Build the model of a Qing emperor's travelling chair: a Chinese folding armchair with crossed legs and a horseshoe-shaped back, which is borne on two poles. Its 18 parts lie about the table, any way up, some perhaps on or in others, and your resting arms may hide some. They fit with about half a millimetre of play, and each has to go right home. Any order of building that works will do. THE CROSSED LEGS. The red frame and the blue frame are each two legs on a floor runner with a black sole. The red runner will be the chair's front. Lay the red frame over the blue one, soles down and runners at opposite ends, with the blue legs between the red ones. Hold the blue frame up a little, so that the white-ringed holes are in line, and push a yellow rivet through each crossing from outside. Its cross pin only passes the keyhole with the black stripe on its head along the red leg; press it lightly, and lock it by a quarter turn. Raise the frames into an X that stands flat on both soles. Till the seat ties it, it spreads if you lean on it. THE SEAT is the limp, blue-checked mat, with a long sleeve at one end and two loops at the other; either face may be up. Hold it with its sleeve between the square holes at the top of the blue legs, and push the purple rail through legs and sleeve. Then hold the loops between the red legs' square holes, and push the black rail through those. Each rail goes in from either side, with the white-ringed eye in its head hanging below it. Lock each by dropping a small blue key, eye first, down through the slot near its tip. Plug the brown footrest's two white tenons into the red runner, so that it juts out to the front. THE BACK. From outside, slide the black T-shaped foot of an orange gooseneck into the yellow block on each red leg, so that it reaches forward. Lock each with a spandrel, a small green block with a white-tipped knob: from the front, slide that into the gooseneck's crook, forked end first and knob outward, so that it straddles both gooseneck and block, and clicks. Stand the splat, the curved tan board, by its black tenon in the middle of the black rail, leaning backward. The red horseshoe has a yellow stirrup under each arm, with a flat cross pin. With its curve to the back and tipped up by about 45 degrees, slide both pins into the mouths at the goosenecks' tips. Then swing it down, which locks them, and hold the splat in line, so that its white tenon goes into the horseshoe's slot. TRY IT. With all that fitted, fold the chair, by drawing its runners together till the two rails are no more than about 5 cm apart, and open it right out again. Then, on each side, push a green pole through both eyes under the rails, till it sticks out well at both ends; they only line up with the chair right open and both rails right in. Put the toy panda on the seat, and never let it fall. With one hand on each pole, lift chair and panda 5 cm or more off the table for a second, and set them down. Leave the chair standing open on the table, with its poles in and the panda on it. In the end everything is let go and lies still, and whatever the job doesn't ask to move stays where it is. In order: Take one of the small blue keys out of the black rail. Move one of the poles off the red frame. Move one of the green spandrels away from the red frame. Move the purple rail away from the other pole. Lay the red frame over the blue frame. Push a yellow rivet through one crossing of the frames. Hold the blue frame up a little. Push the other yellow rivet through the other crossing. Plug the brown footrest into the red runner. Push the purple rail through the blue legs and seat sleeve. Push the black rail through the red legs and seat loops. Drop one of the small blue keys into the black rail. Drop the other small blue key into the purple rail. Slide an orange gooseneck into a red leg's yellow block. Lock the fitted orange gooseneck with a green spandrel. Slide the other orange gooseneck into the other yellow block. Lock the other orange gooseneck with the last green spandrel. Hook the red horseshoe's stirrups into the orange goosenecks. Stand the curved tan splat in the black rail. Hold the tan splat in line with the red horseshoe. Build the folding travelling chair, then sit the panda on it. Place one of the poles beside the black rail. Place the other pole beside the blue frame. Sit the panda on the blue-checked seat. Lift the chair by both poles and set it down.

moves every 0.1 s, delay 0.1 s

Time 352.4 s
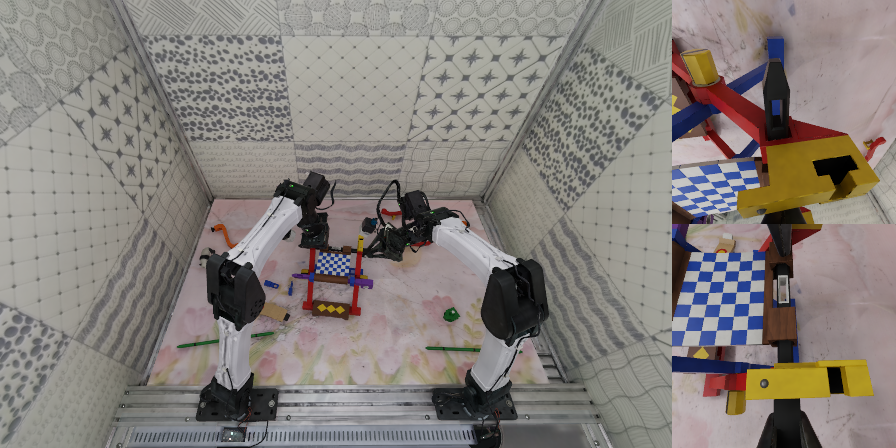C551 R525677369430571507511501599016 L491674374529595511512485598000

L502500497
L502500497
L501500497
L501500496
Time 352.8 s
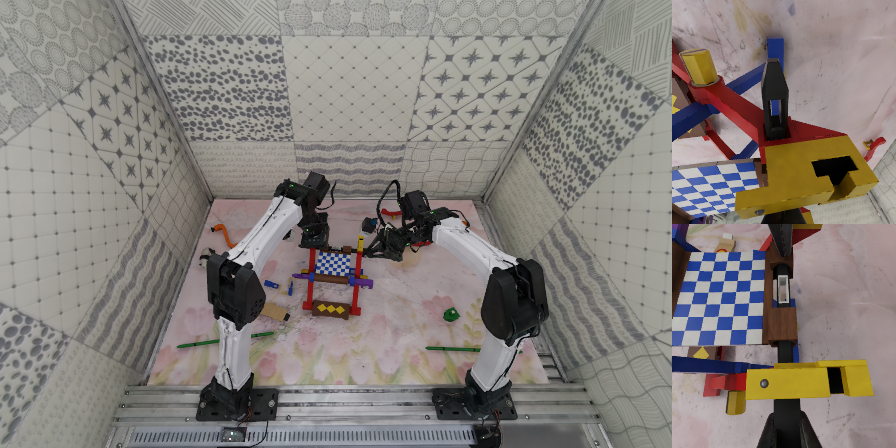C551 R525677369430571507511501599016 L491674374529595511512486598000

L501500497
L501500497
L501500497
L501500497
L501498498
L500496500500500500500
L500496500500500500534
L500496500501500499534
L500496501501500499522
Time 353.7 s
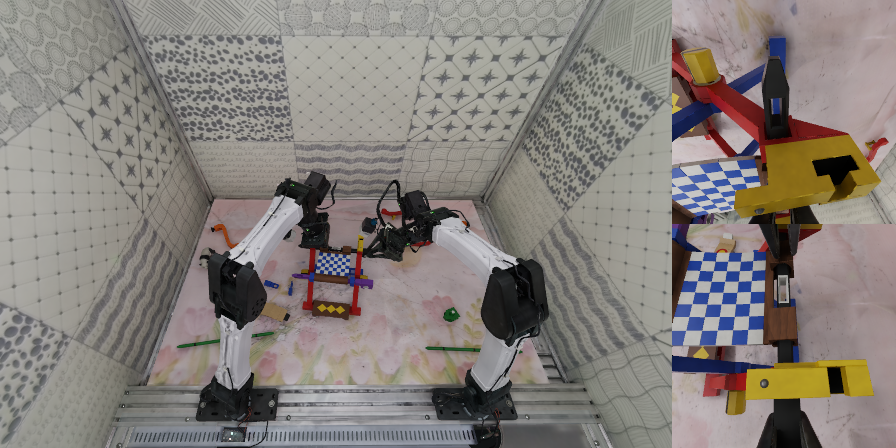C551 R525677368430571507511501599016 L491674374528595510512487598011

L498493505503499499500
L497488508506499498500
L497486509507498498500
L497488508506498498500
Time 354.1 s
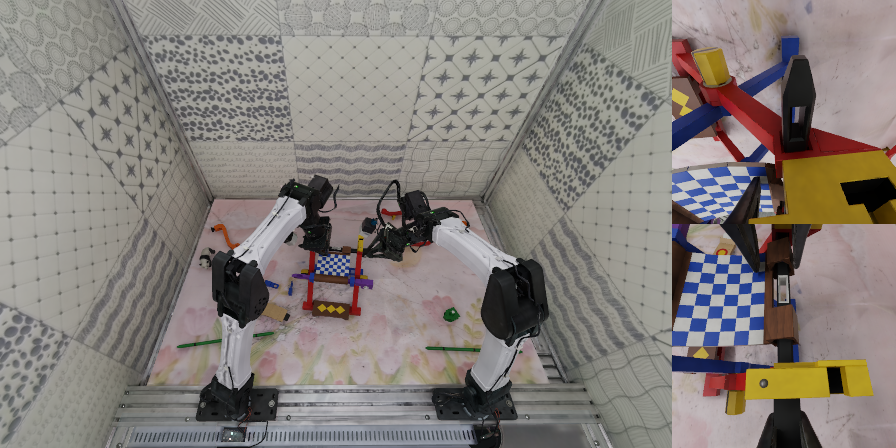C551 R525677368430571507511501599016 L492676372527596504513492599033

L496490506504499498500
L496493504502499499500
L495495502501499499500
L495495502
L495495502
L496495502
L496495502
L496495502
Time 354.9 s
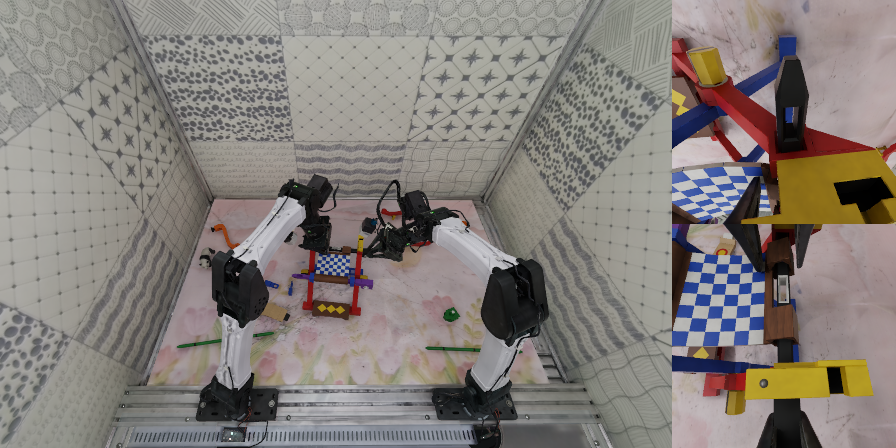C551 R525677368430571507511501599016 L492676372528596505513491599033

L497495501
L498495501
L498496501
L498496501
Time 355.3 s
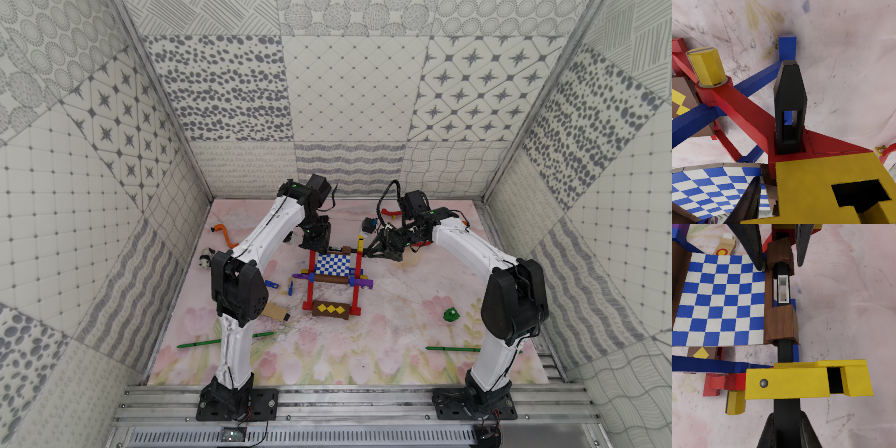C551 R525677368430571507511501599016 L492676373529596505513491599033

L498496501
L499496501
hold
hold
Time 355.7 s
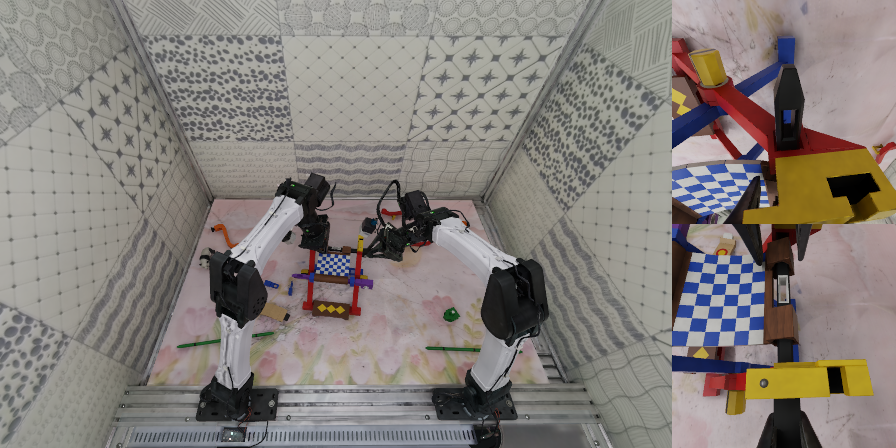C551 R525677368430571507511501599016 L491675373529596505512491599033

L501500500500500500466
L501500500500500500466
L501500500500500500480
L501500500500500500480
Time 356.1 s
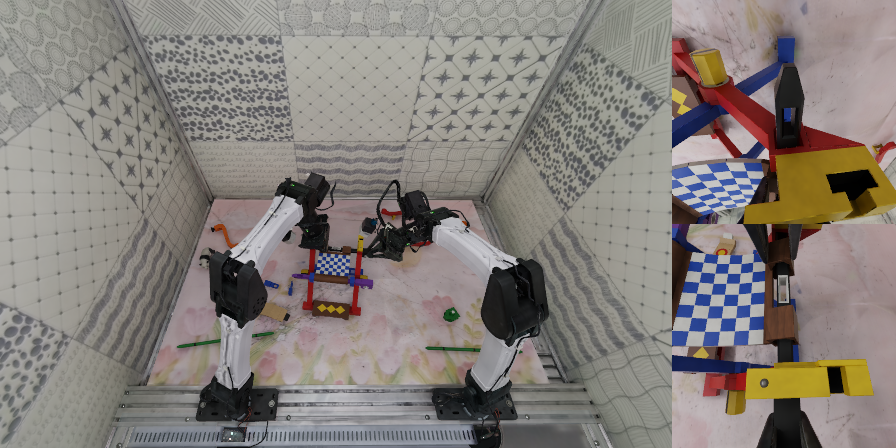C551 R525677368430571507511501599016 L491675373529596506512491599021

L501501500500500500480
L501501500
L501500501
L501500501
hold
L502501500
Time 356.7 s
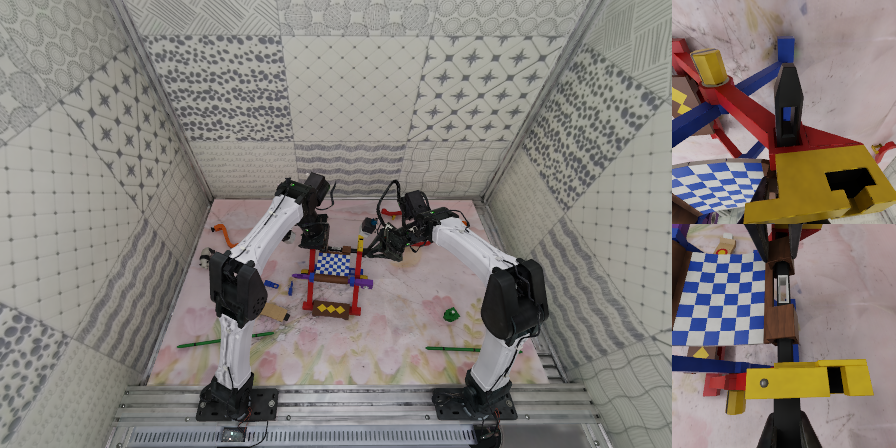C551 R525677368430571507511501599016 L491675373529596506512490599021

L504501500500501500490
L503501500
L502501501
L502502501
L502502501
L502502501
L503502501
L502502501
L502502501
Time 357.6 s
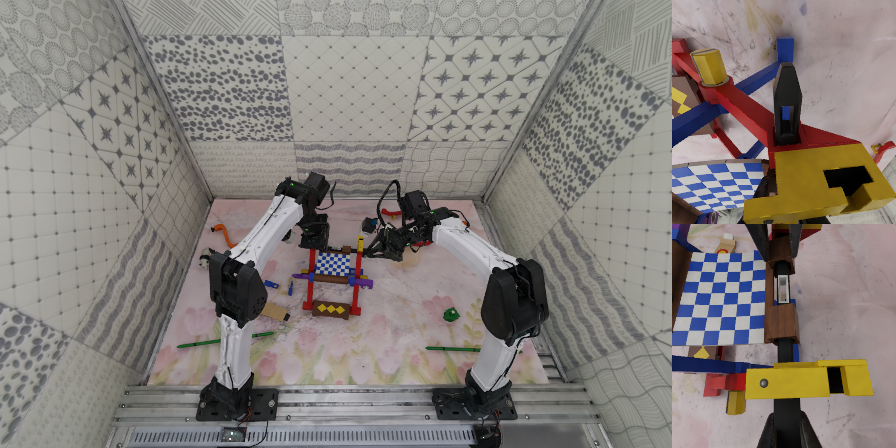C551 R525677368430571507511501599016 L491674373529596506512490599021

L502502501
L502502501
L502502501
L502502501
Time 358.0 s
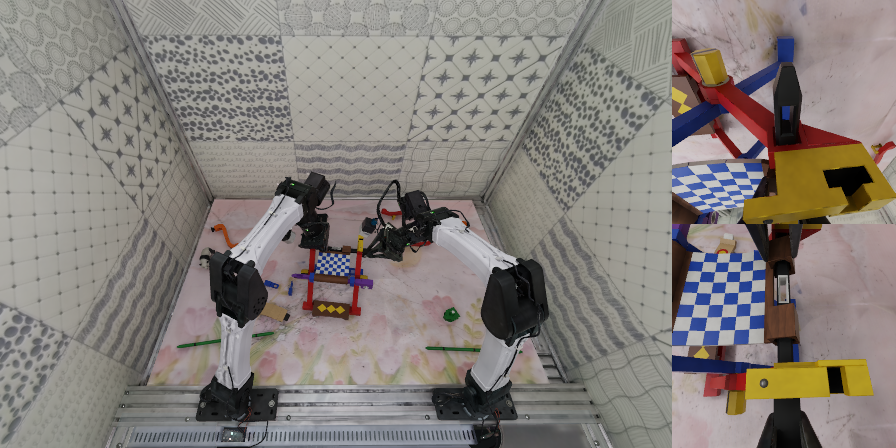C551 R525677368430571507511501599016 L491674373529596506512491599021

L502502501
L504501500501501499490
L506499500
L506499500
L505499501
L504499501
L504499501
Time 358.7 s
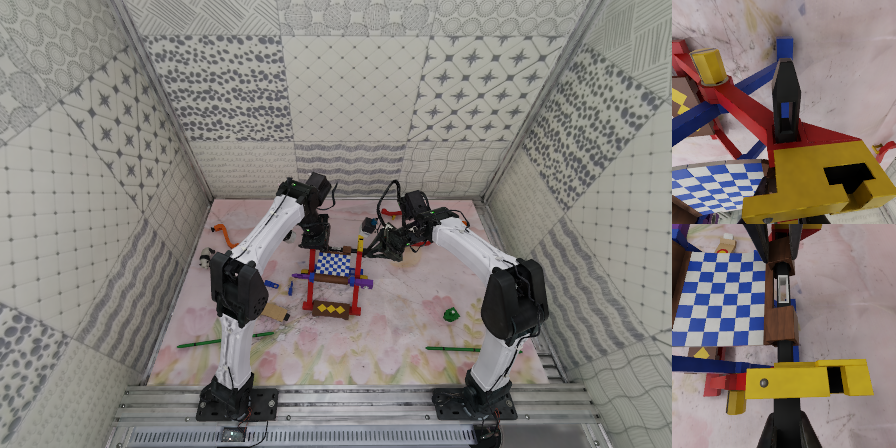C551 R525677368430571507511501599016 L491675373528596506513490599021

L504499501
L504499501
L504500501
L503500500
L503500500
L503500500
L503500500
L503500500
L502500500
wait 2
R500500500500500500516 L501500500500501499514
R500500500500500500516 L501500500500501499514
R500500500500500500514 L501500500500501499512
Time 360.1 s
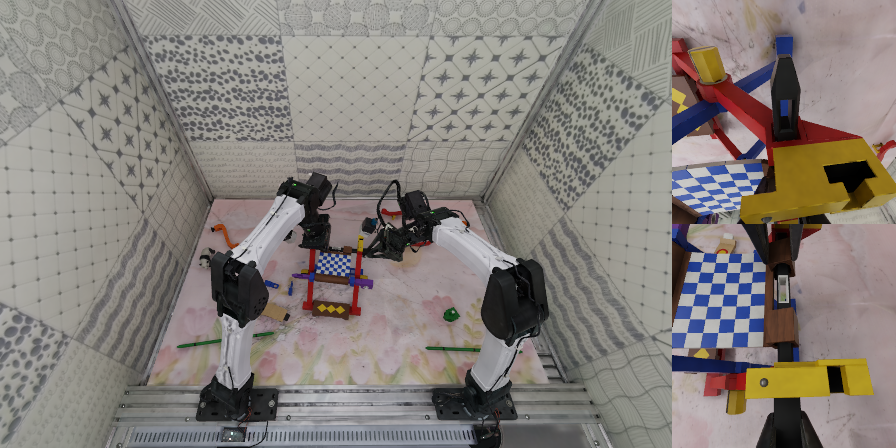C551 R525677368430571507511501599023 L493674373529595507513489598027

L495502497
L491503497498499504500
L491503496498499504500
R507491499 L488492496498499504500
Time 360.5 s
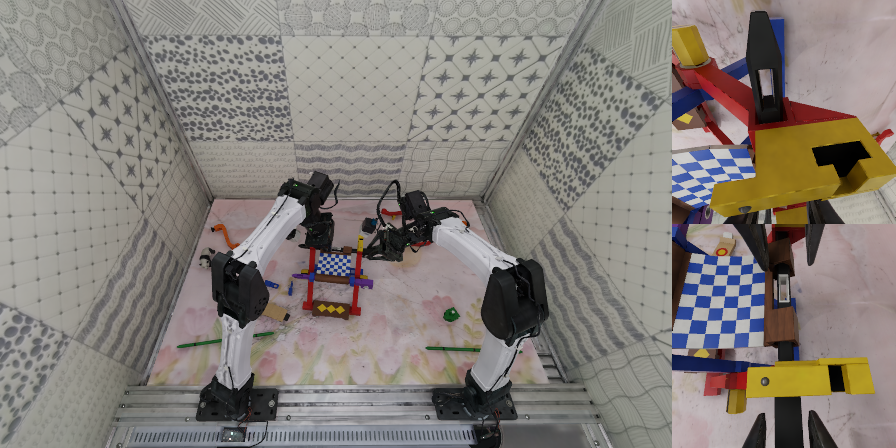C551 R525678368430571507511501599030 L495674374532594508514487598033

R515483498 L486481495498499504500
R521475497 L485471496
R524469497 L483469495499499503500
R514486489503498508500 L484483494497499504500
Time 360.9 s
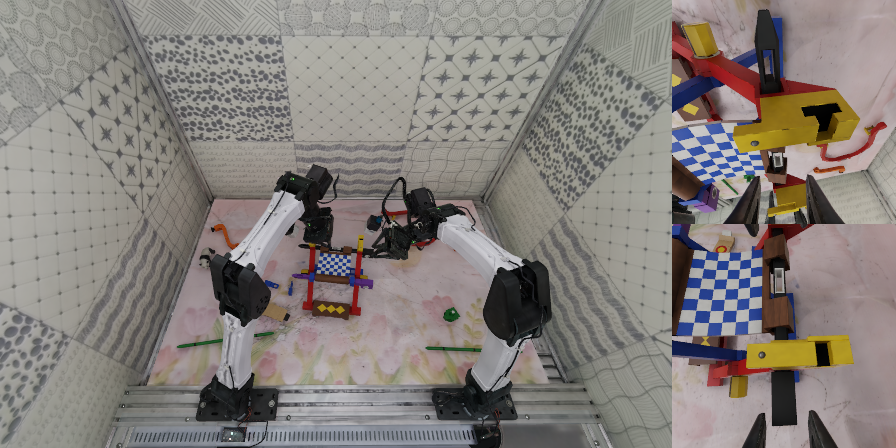C551 R530674369431572508513501599030 L494666373533594509514486598033

R503507480503497515500 L486497493496499504500
R495524474503496520506 L489506493495500504500
R490527480505496523506 L491508496496500504500
R487519490508497524506 L492506498497500503500
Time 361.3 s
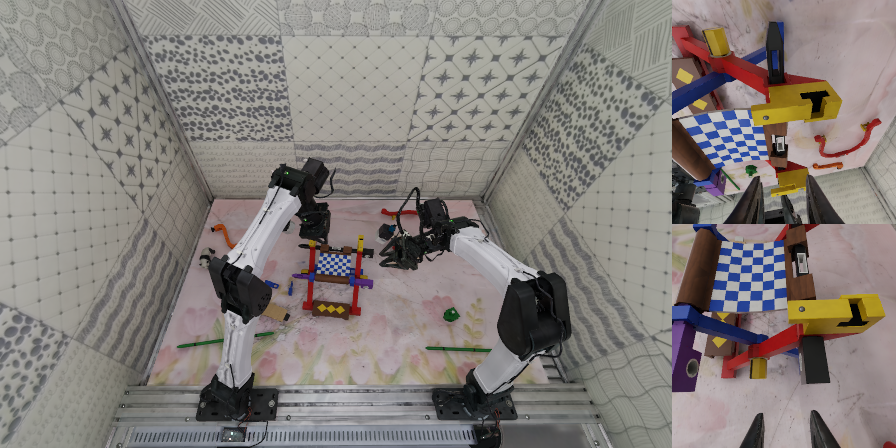C551 R534679361425565507512503599034 L492662372532594508514487598033

R487510495510498523500 L493505500498499503500
R488503498510499521500 L494505500498499503500
R490495502509499516500 L495503499
R492494502508499514500 L497501498
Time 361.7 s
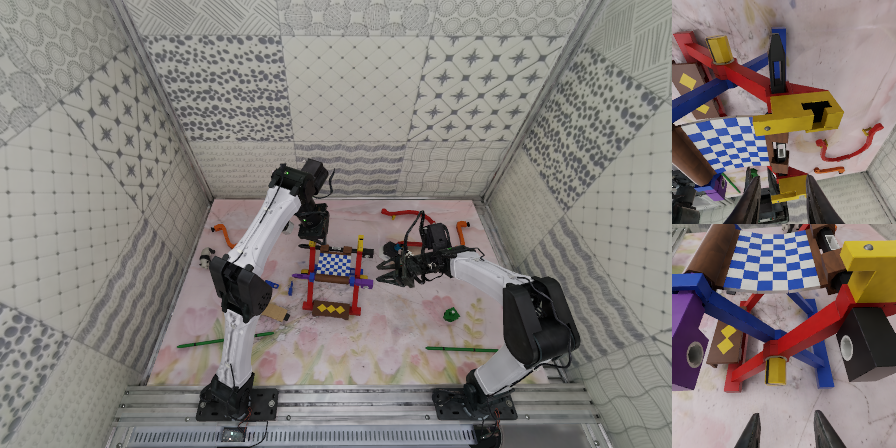C551 R532688356415552509512501599038 L491663373530595507514488598033

R493495501507498512500 L497499497
R495500496504498511500 L498499496
R496501496503498510500 L498499495
R497502496503499509500 L498500495
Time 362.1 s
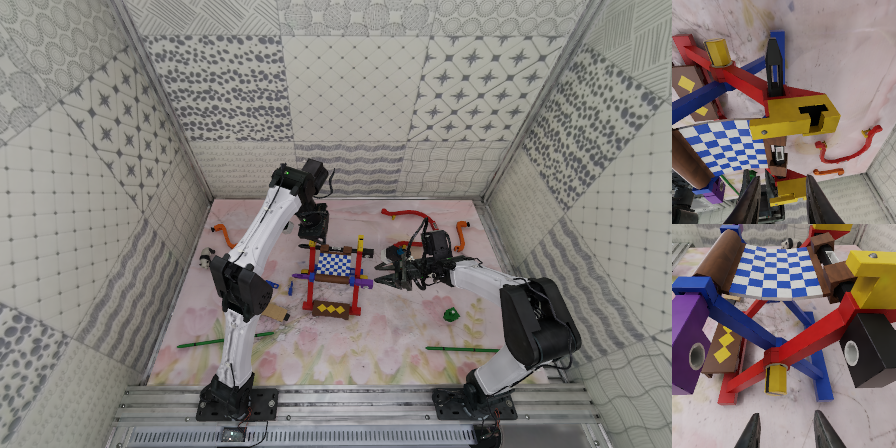C551 R531688356411544512512497599038 L490664373530595508514488598033

R497503496502499509500 L498500495
R497504495502499509500 L498500495
R497502497501499507500 L498500495
R498501498501498506500 L498500495
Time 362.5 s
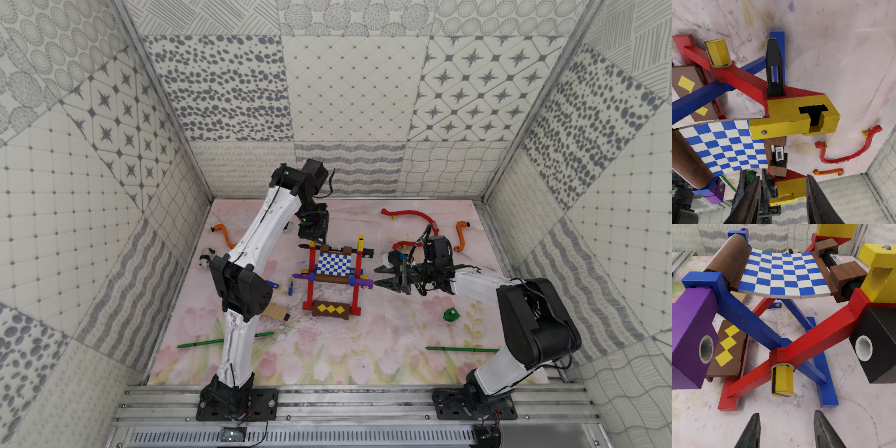C551 R530690355408537513512495599038 L490664373530595508514488598033

R498500499500498504500 L498500495
R499502498499499503500 L498500495
R499504497498499502500 L498500495
R500505497498499502500 L498500495
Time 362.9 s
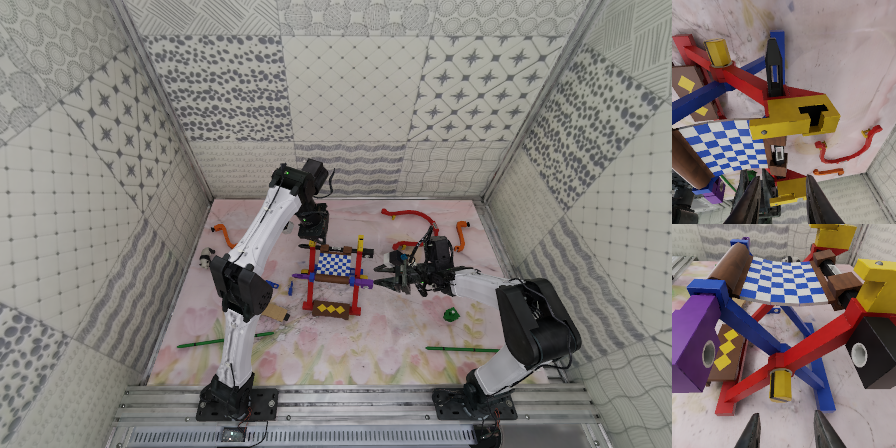C551 R530689355407535514512493599038 L490664373530595508514488598033

R500505497498499502500 L498500495
R500504498 L498500495
R500502499 L498500495
L498500495
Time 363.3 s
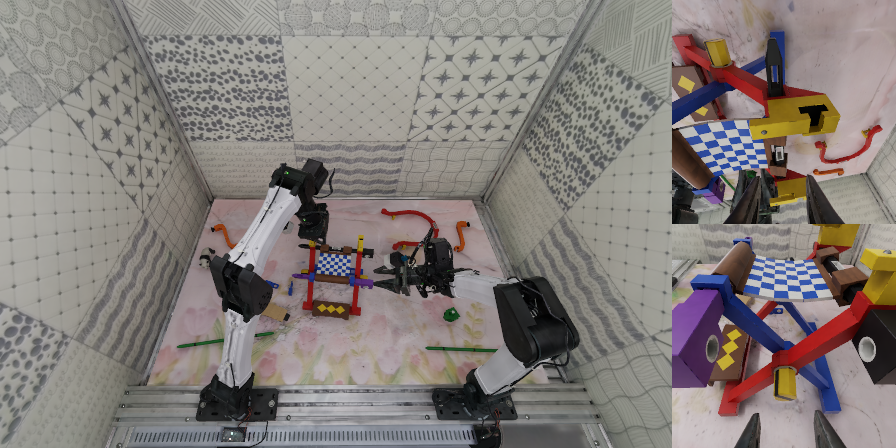C551 R530690354407533512511495599038 L490664373530595508514488598033

L498500495
L498500495
L498500495
L498500496
R493503501 L498500496
R488506502 L498500495
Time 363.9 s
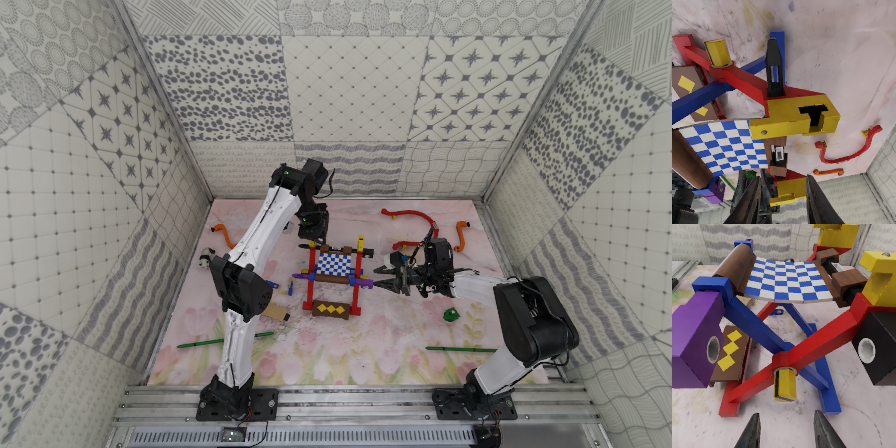C551 R530690354406533512511495599038 L490664373530595508514488598033

R485507503 L498500495
R485506502500500499500 L498500495
R489503503 L498500496
R491502504501502498495 L498500496
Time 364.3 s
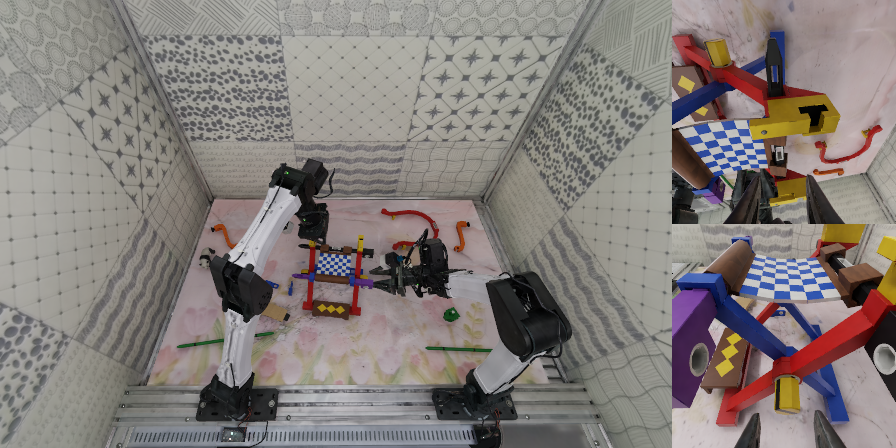C551 R527692355406532511510497599038 L490664373530595508514488598033

R491502505501502498495 L498500495
R489503504 L498500495
R489503505 L498500495
R489502506 L498500495
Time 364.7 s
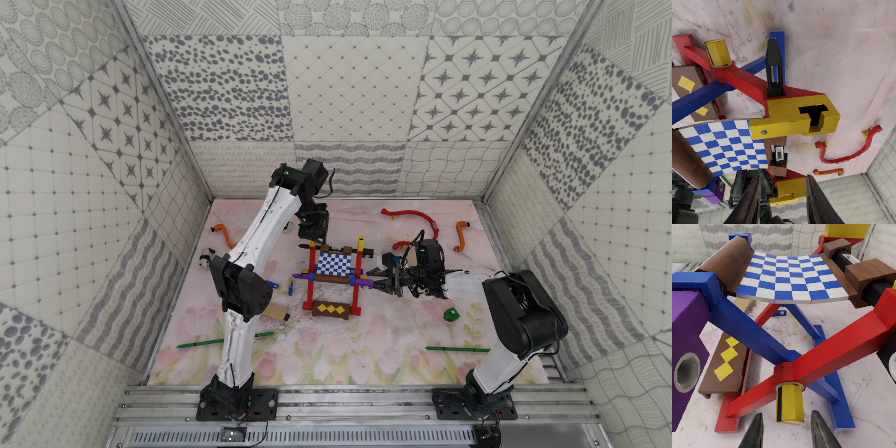C551 R524693355406533510510498599034 L490664373530595508514488598033

R492500506503502499500 L498500496
R494498506503502499500 L498500495
R496497506503501499500 L498500495
R497498504503501499500 L498500495
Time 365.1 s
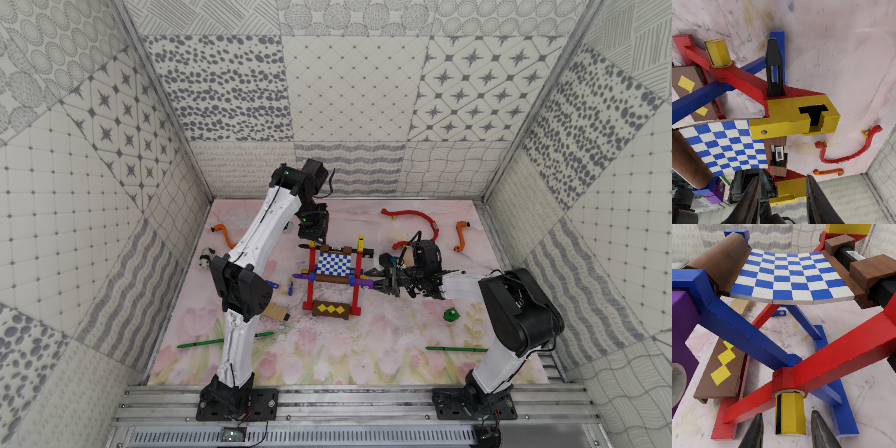C551 R523693355406533511511498599034 L490664373530595508514488598033

R496498504 L498500496
R496498504 L498500495
R497498504 L498500495
R498498504 L498502495
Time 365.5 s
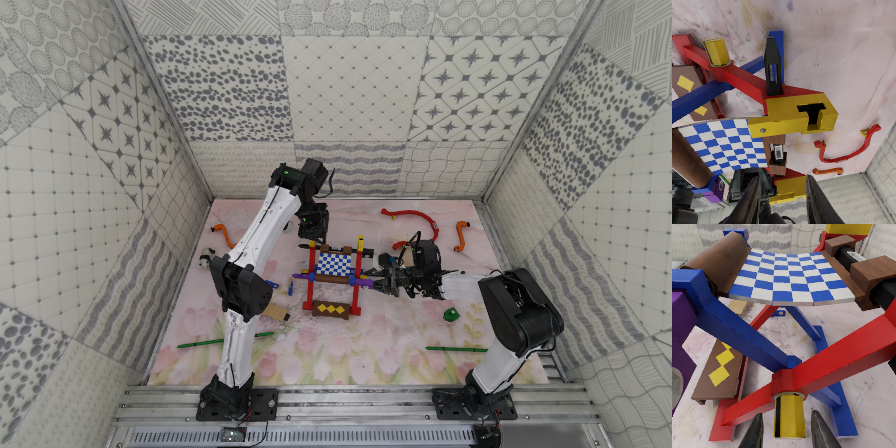C551 R523693355406533511511497599034 L490663373530595508514487598033

R499498503 L498502495
R499499502 L498502495
L498502495
L498502495
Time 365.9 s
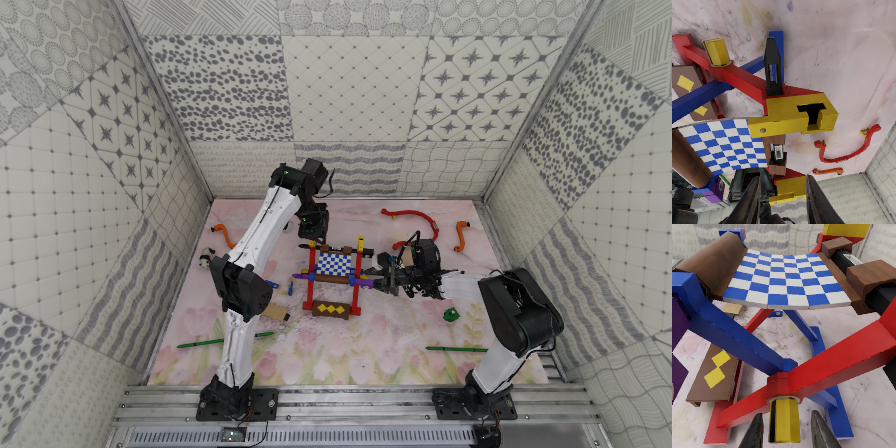C551 R522693356407534513512495599034 L490663373530595508514487598033

L498502495
R500499500500500500466 L498502495
R500499500500500500466 L498502495
R500500500500500500482 L498502495
